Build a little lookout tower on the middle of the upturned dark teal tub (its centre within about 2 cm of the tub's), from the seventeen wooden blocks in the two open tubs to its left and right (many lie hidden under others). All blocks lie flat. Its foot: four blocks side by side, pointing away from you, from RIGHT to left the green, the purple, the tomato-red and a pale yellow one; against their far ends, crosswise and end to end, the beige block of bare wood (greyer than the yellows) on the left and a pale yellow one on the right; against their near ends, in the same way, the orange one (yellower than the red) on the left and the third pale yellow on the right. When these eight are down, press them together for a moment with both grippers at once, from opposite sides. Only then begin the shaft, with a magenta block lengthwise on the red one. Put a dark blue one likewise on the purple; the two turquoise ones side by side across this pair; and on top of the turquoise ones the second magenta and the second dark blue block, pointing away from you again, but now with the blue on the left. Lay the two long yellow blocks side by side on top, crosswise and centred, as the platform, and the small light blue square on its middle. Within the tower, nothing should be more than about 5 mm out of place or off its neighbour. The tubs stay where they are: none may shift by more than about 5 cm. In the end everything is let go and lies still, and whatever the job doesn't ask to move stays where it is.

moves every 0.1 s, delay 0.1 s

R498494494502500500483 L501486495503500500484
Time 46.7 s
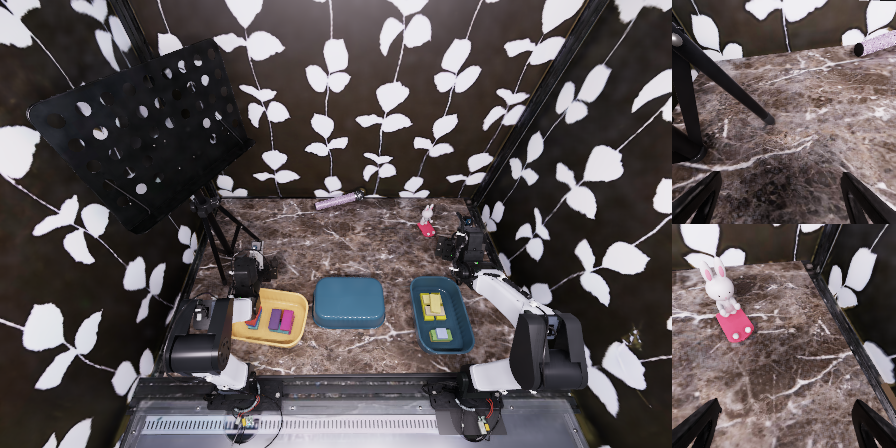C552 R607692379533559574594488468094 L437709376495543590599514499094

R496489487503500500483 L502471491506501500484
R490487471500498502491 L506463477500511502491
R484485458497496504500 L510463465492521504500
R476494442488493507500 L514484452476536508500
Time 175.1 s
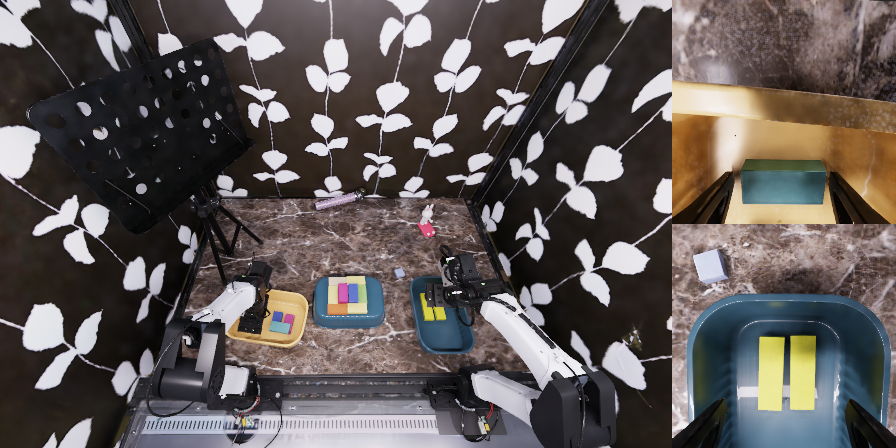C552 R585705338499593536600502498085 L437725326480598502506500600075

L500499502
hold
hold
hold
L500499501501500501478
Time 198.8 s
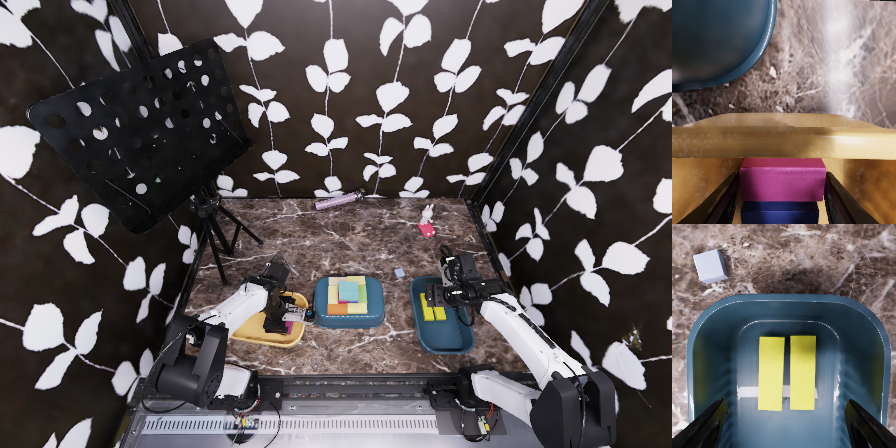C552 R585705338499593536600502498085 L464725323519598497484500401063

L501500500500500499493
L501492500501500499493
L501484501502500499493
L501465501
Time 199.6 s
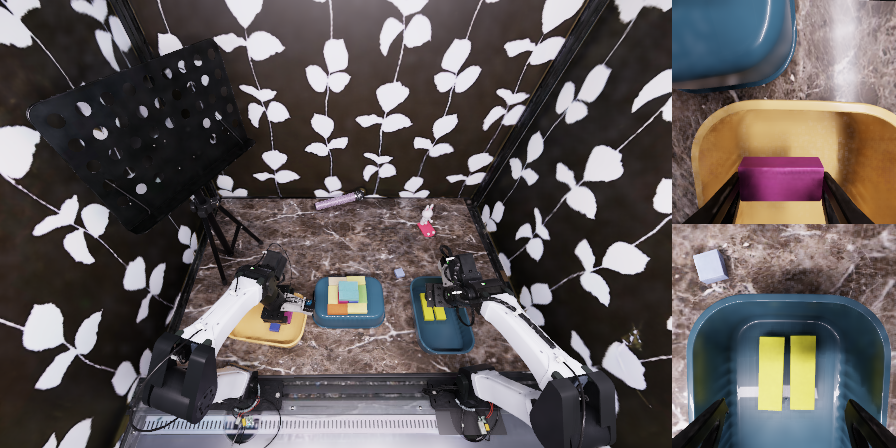C552 R585705338499593536600502498085 L465711326521598503485506401061

L528462495494496500490
L547473502495493500490
L557480511496490499490
L566484519499487498490
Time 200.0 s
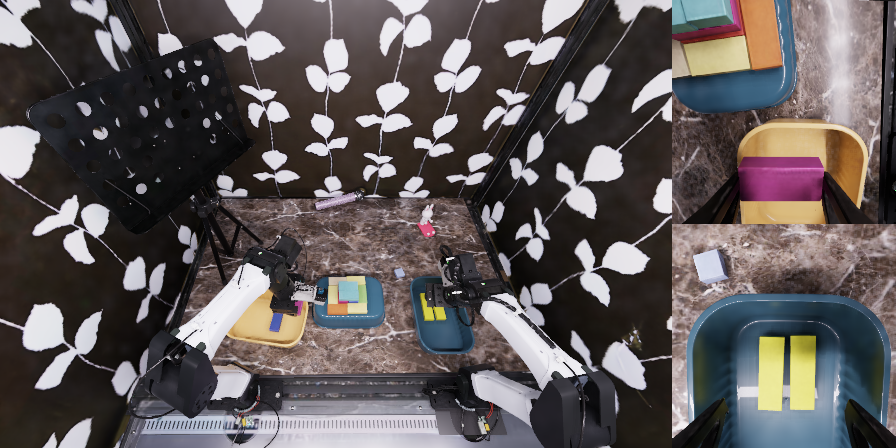C552 R585705338499593536600502498085 L477694327522598500484504401061

L569486524501485497490
L568494527502486497490
L568501529502487498490
L556509527501490500490
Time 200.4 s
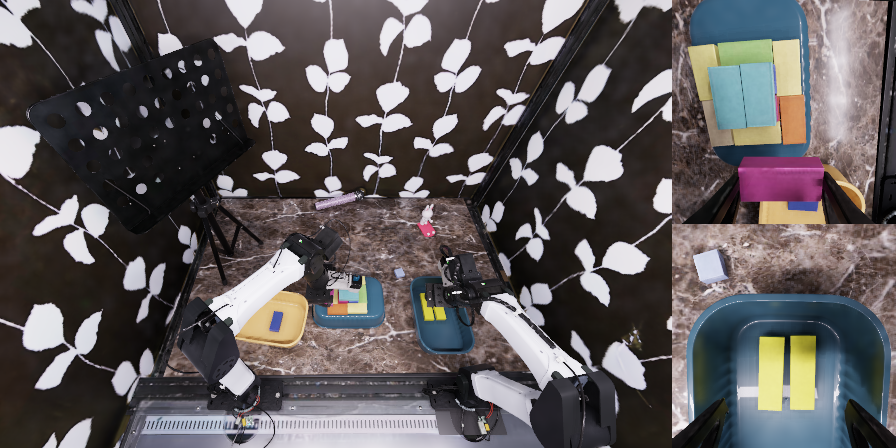C552 R585705338499593536600502498085 L500690333524597500492502400061

L546512524500492501490
L530510518500494501490
L520507514501496501490
L510503508502497501490
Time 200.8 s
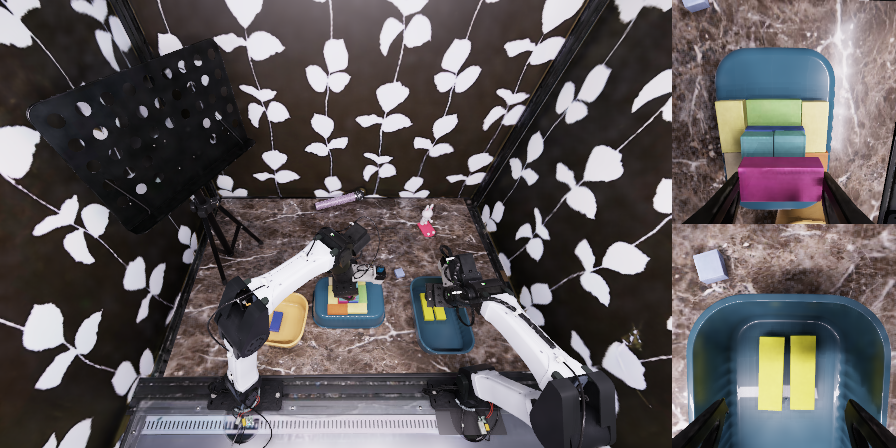C552 R585705338499593536600502498085 L514694338523597500498500400061

L505502506
L502501504
L501501505
L501501505
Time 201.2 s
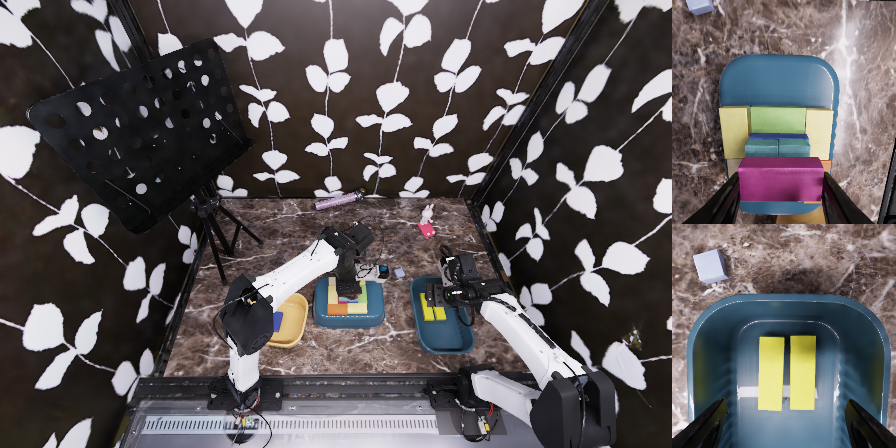C552 R585705338499593536600502498085 L515694339522598500499500400061

L502501505
L502501504
L502502503
L502501503
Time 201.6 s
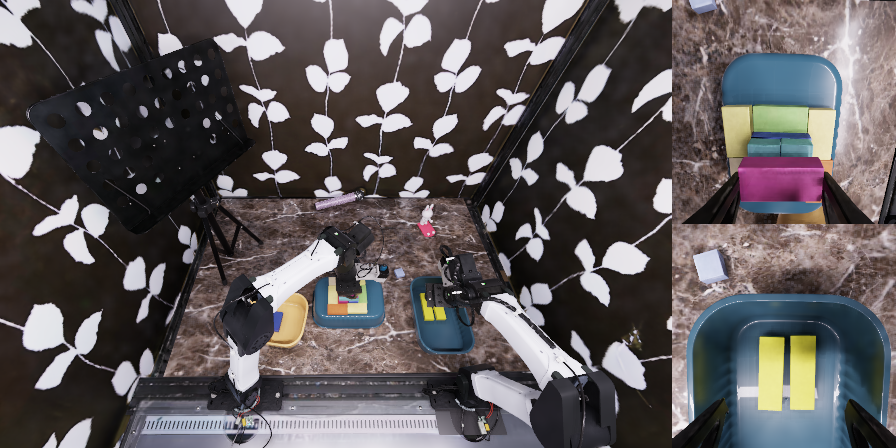C552 R585705338499593536600502498085 L515694339521598501500501400061

L502501502
hold
hold
hold
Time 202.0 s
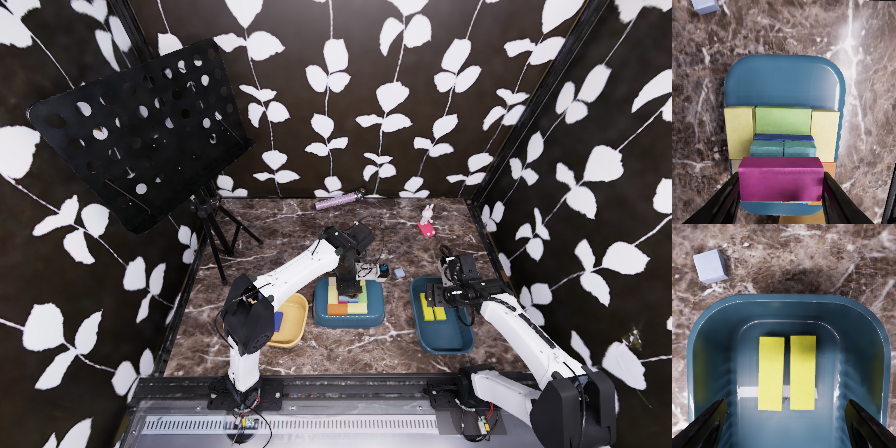C552 R585705338499593536600502498085 L516695340521598502500502400061

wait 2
L499501499499501500490
L499503499498501500490
L499504499
L499505499
L499504499498500500490
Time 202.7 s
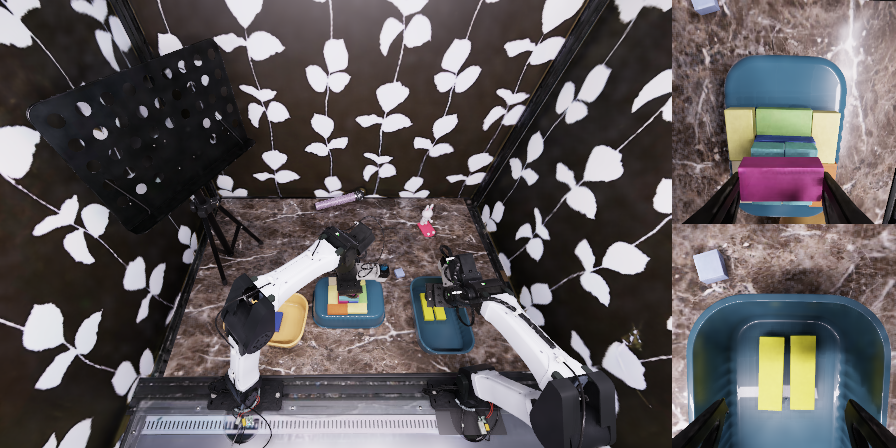C552 R585705338499593536600502498085 L516695340521598502500502400061

L499504499
L499505499497500501490
L499505499
L499504498
L498501498
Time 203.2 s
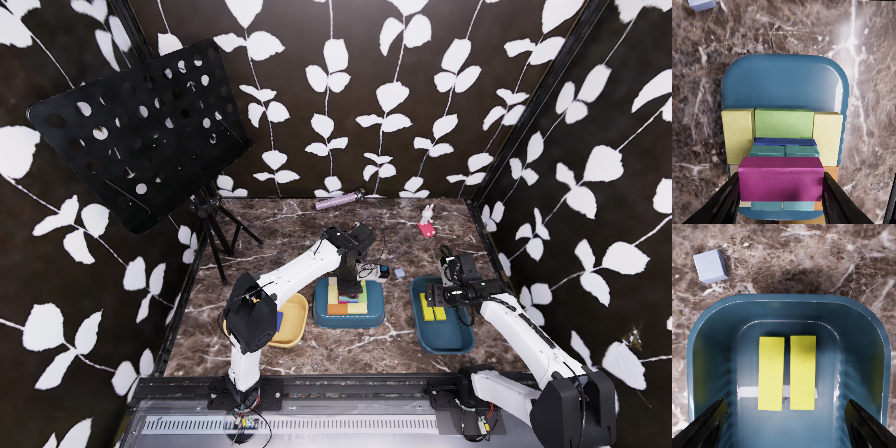C552 R585705338499593536600502498085 L516697340520598501500501400061

L498499498
L498499498
L499499498
L499498498
L500498499
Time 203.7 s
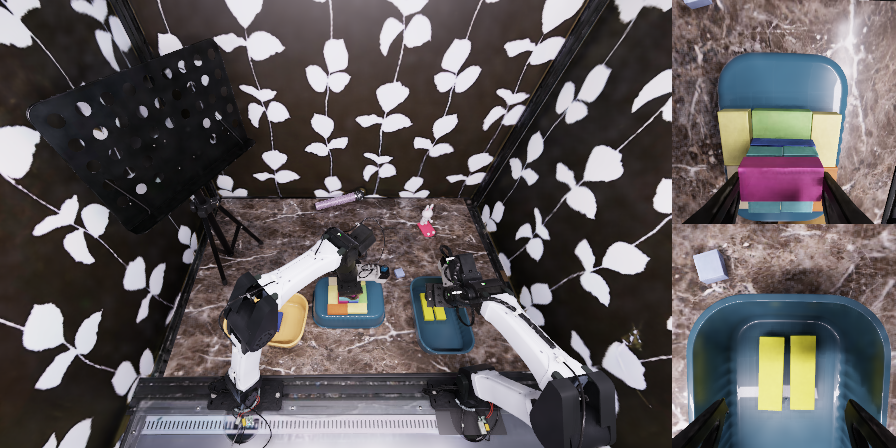C552 R585705338499593536600502498085 L516697340520598500500500400061

hold
hold
hold
hold
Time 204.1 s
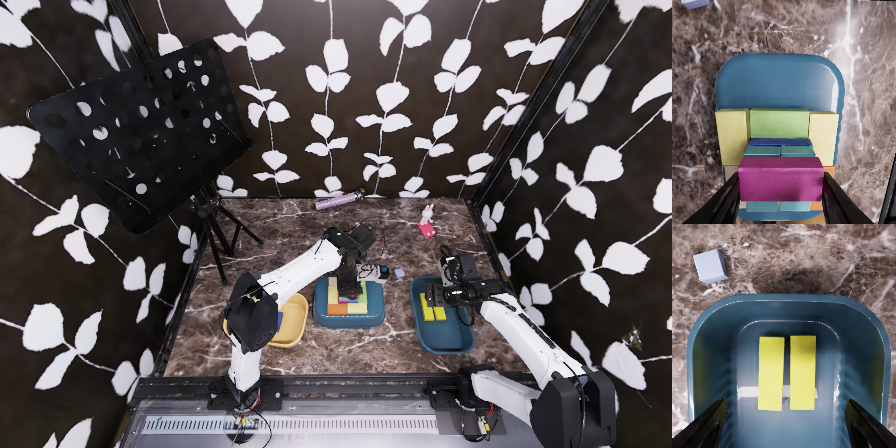C552 R585705338499593536600502498085 L516697339520598499500499400061

L500500501501501500515
L500499501501500500515
L500500500501500500511
hold
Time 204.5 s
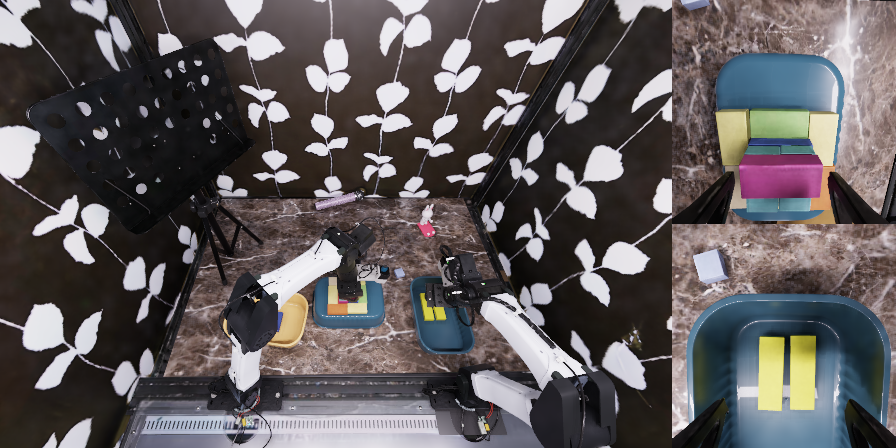C552 R585705338499593536600502498085 L516697339520598499499499400074

L500494501
L499488501
L497471500502500499500
L493458498502500498500
L476461492504501498500
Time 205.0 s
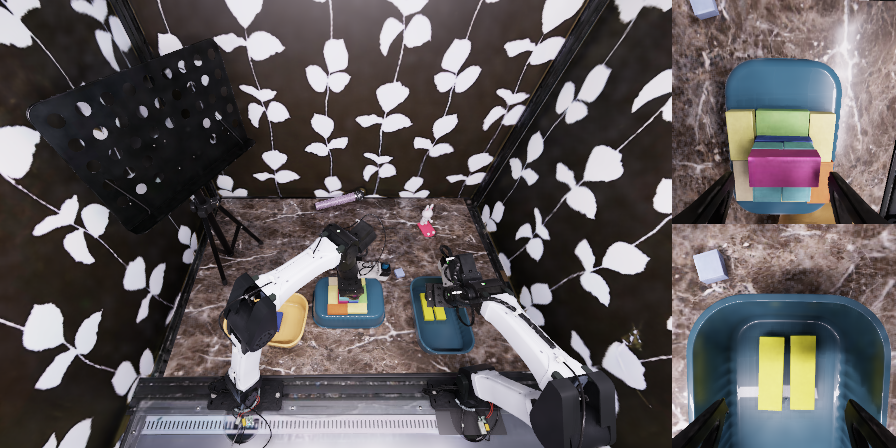C552 R585705338499593536600502498085 L517693340522598500499500400074

L461468486505502498500
L439482480506503499500
L429493480507504500500
L426510481508505500500
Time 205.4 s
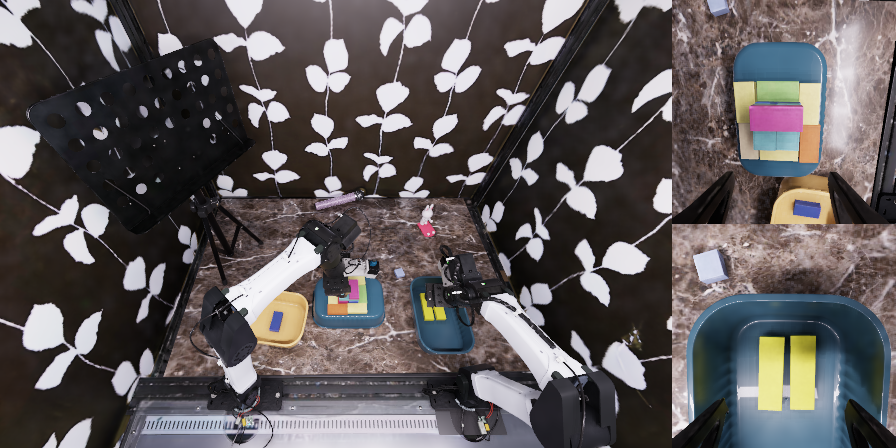C552 R585705338499593536600502498085 L508683337525597505498505400074

L430521485510507500500
L433531487510508500500
L437534489510510500500
L441536491509510500500
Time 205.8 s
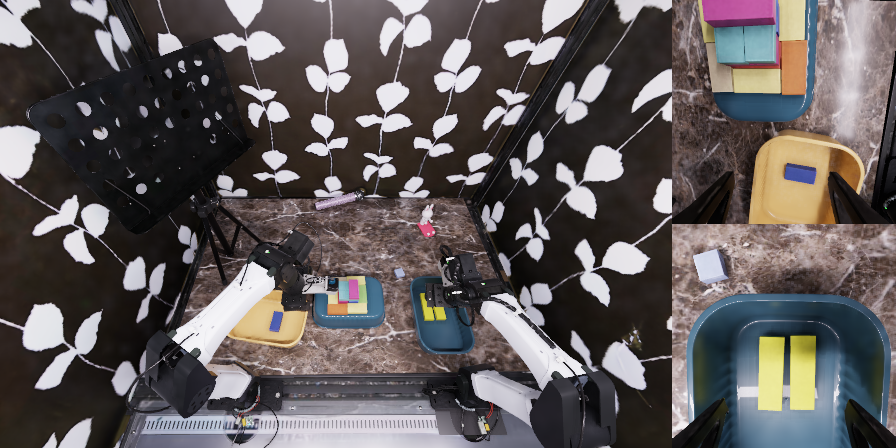C552 R585705338499593536600502498085 L478689329523597511497512401074

L445536492508511500500
L457533493505511499500
L468531494504511499500
L482523496503510498500
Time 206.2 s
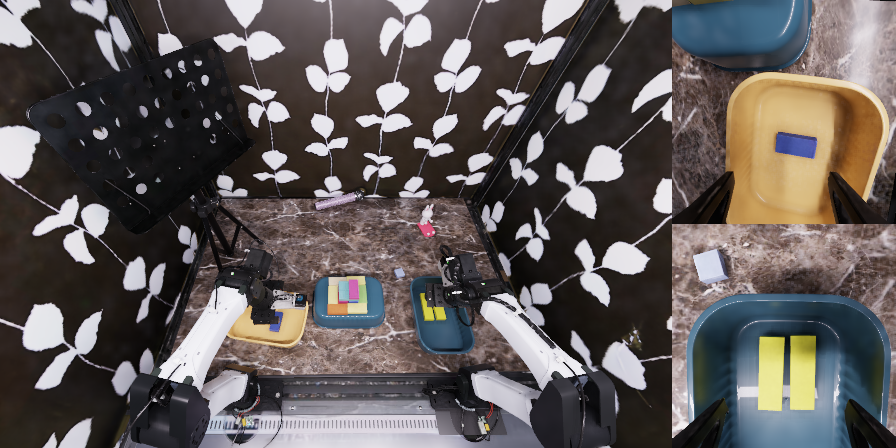C552 R585705338499593536600502498085 L459701326522596514494516401074

L490518497502508498500
L497509499502506498500
L501505499501504498500
L502504498500503498500
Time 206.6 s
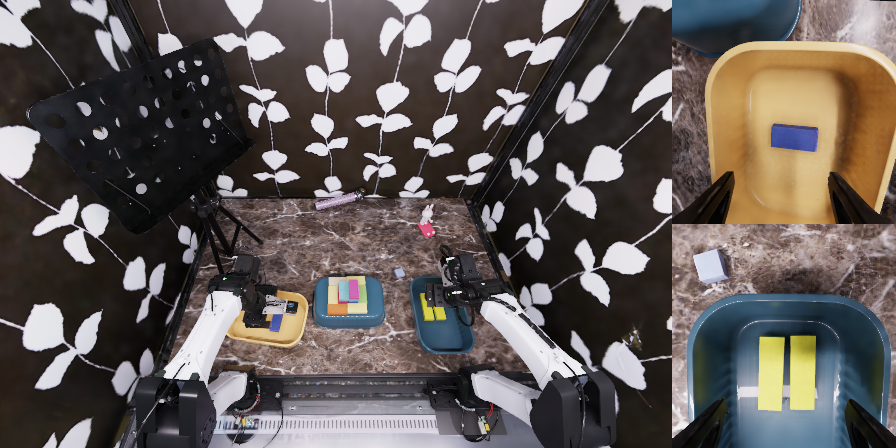C552 R585705338499593536600502498085 L454705326523596515488518402074

L502504497
L501504496
L501505496
L501504496
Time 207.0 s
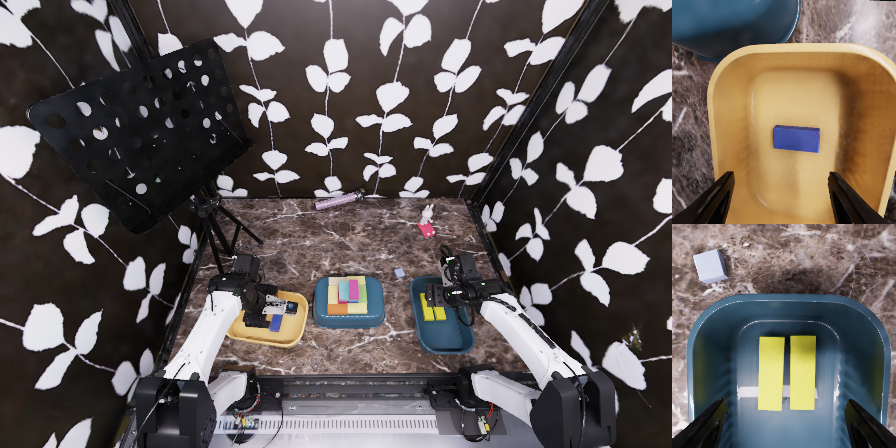C552 R585705338499593536600502498085 L455705326524596515486519403074

L501503497
hold
hold
hold
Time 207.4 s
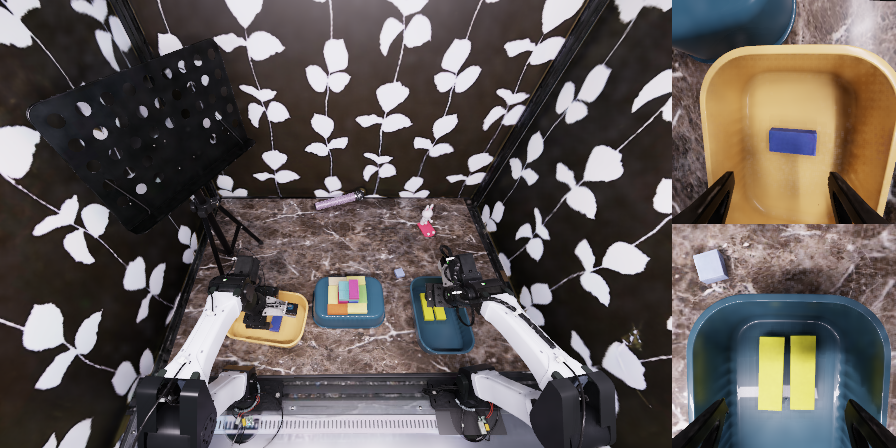C552 R585705338499593536600502498085 L455706325525596514486518403074

hold
L499507500
L499515500
L500530500496499502500
L500541502491500503500
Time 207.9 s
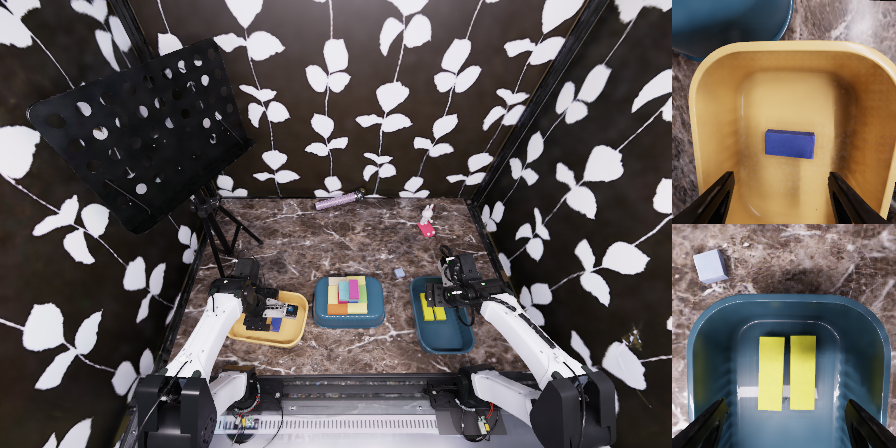C552 R585705338499593536600502498085 L455709324525596513486517402074

L500541504488500504500
L499536505489499505500
L499523506493500505500
L498516504496500505500
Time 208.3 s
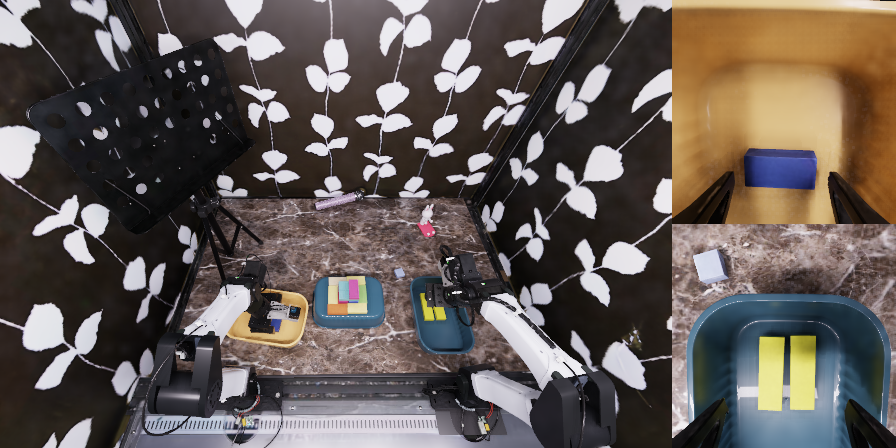C552 R585705338499593536600502498085 L455721324524597501486504401074

L498509502497500505500
L498505501498500504500
L498503500499500504500
L497502500499500504500
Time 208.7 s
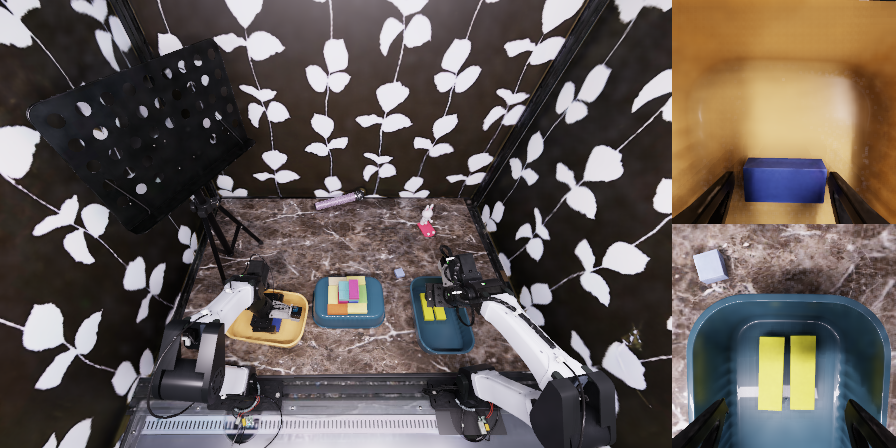C552 R585705338499593536600502498085 L455724325523597499486502401074

L497502499499500504500
L497502499498500503500
L498502499498500503500
L498501499
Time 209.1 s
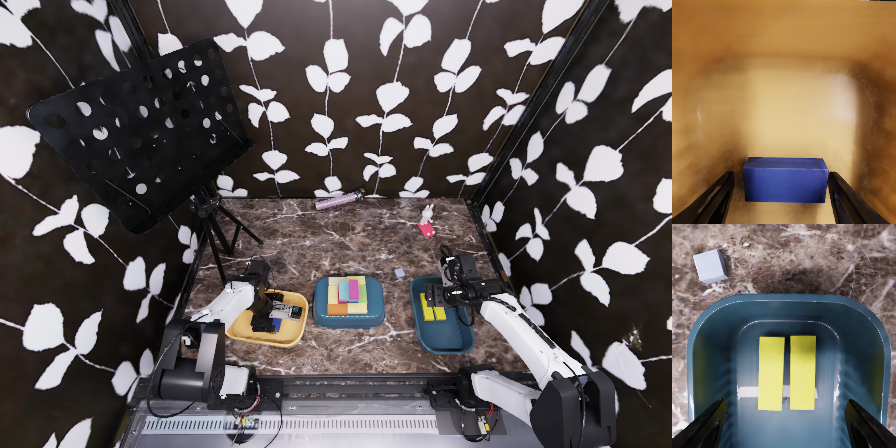C552 R585705338499593536600502498085 L455724325521598499486502401074

hold
hold
L500498501
hold
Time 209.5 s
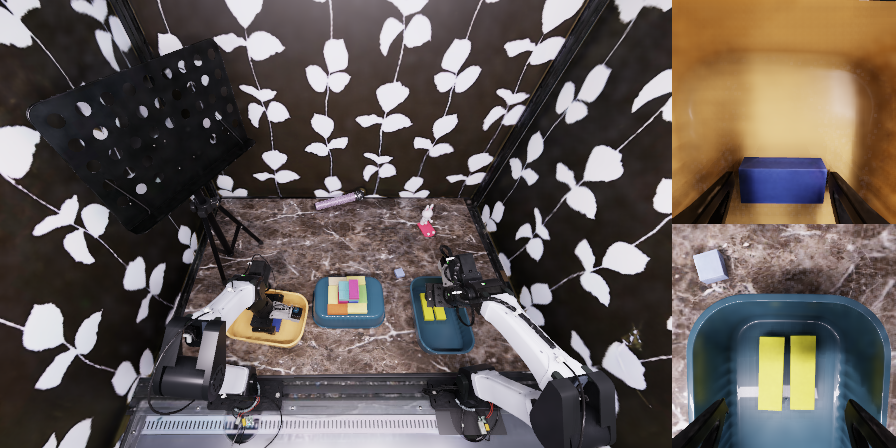C552 R585705338499593536600502498085 L454725325519598497486500401074

hold
hold
hold
hold
L501500500500500499479
